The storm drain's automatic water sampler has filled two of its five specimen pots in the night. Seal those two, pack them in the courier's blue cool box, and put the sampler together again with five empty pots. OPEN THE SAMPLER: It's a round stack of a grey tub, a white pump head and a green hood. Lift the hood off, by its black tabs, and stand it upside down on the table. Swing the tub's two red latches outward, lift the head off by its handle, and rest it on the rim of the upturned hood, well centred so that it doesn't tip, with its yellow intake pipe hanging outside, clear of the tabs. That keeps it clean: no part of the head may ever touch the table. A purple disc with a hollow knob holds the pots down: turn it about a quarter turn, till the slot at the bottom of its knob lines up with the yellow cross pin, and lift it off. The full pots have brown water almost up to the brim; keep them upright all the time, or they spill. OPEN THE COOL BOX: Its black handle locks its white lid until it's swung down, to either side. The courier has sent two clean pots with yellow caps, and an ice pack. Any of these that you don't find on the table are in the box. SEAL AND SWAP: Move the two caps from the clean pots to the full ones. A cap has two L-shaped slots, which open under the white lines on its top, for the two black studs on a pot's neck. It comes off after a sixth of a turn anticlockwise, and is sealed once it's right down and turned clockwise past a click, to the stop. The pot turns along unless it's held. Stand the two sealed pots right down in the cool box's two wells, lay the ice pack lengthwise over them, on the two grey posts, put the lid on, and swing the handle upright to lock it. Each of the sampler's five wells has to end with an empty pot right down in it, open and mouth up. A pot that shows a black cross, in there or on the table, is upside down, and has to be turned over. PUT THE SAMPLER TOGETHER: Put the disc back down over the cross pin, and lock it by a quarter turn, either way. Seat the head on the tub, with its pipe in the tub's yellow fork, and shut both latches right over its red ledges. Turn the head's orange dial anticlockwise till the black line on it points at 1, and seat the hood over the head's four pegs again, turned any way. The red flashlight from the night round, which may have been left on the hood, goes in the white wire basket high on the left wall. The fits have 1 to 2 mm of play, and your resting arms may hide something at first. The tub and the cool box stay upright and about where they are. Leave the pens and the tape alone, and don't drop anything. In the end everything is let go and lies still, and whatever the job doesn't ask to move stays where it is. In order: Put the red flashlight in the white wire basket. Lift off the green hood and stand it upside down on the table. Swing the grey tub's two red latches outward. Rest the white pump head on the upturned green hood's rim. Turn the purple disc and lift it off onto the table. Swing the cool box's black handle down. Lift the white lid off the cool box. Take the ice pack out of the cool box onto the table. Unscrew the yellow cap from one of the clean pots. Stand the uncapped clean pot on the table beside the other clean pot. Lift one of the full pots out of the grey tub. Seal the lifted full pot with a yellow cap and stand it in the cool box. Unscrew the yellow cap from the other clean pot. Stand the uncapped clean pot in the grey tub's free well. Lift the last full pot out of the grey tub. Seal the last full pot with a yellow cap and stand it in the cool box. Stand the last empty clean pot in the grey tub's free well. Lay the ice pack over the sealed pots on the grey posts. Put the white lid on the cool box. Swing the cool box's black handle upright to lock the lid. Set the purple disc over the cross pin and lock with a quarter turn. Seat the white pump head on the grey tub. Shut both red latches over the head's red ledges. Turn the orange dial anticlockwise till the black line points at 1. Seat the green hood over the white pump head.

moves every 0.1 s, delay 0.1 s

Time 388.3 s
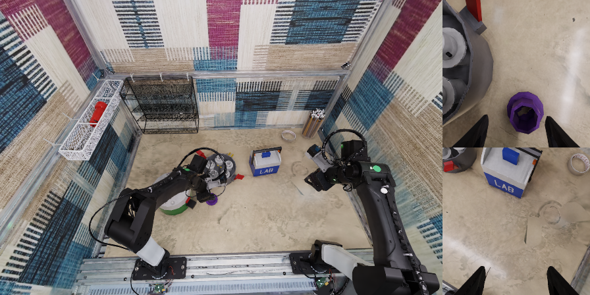C550 R587662347476583550585493552066 L488706353540590516520509402064

R499496488500507508500 L501502498498501502500
R499497491501505506500 L501501497
R498498494501503505500 L502501497
R497498496502502503500 L502501497
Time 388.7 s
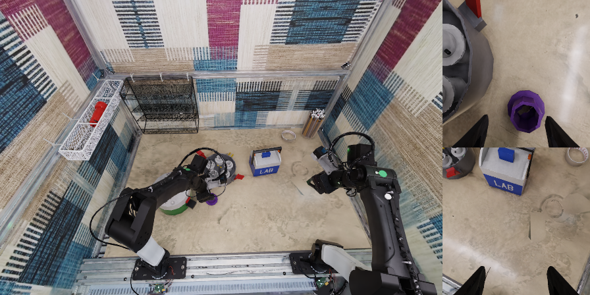C550 R588662344475583551589499545066 L487706353539591516520509402064

R497497497502502503500 L502501497
R498497497502501502500 L501501498
R498497498
R498497498
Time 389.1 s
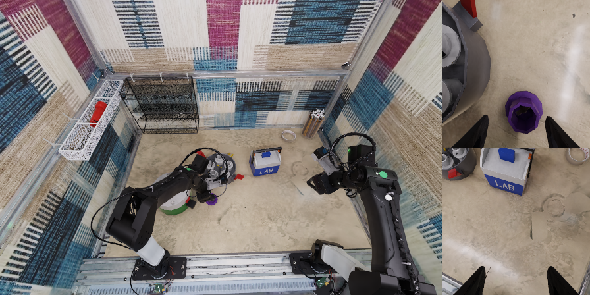C550 R588662344474582551589500545066 L488707352538591515519508402064

hold
hold
hold
hold
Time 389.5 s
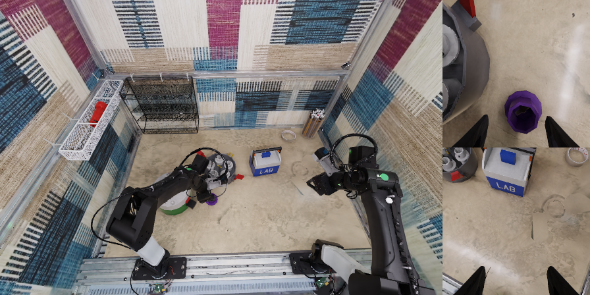C550 R588661343474581552590501544066 L488707352538591514519508402064

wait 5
L500502500
L500505499499501500500
L499512498496501502500
L499519496494501503500
L499519496494500502490
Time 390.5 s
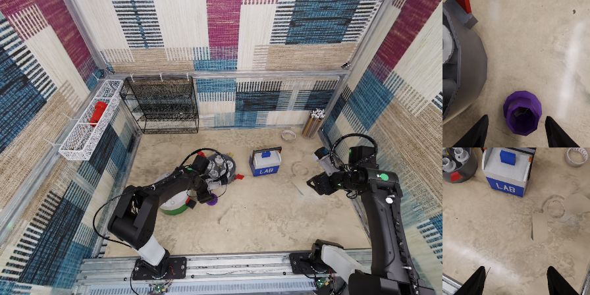C550 R588661343474581552590501544066 L488709352537592512518506402064

L498515495495500502490
L499509496497500501494
L499506497
L499504498499500500495
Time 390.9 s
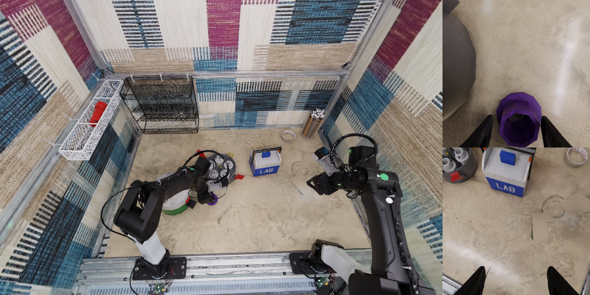C550 R588661343474581552590501544066 L487713351535594508518501402054

L499503498
L500503498
L500503498
L499503498
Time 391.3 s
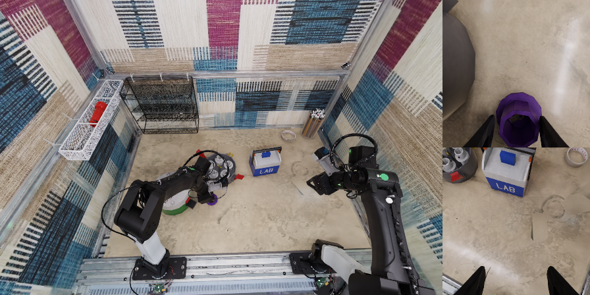C550 R588661343474581552590501544066 L487713351535594508518501402050

L499503497
L499502497499500500492
L499502497499500500492
L499501497499500500480
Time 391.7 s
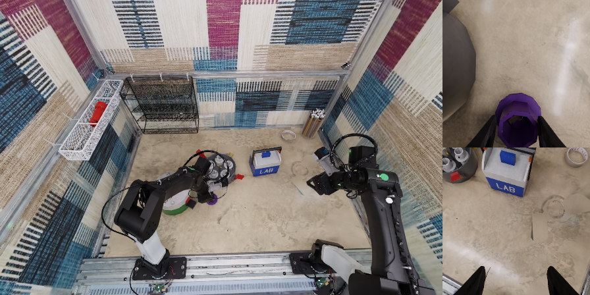C550 R588661343474581552590501544066 L487714351535593508518502402044

L499501497499500500483
L499500497499500500485
L499499497499500500485
L500492499501500499485
L501486500503500498490
L501477502506500497490
L502469504508500496490
